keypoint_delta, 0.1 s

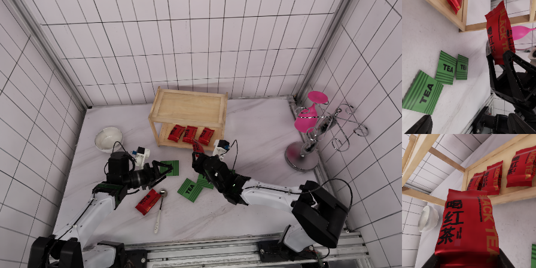R -12 791 430, -45 42 79, 69 73 1, 47. L -135 793 363, 82 42 39, 45 -89 2, 73. Camera 948, 0 83 56, 100 1 0

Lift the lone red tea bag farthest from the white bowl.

R481543504547526518558472523 L484503485499579442444547474
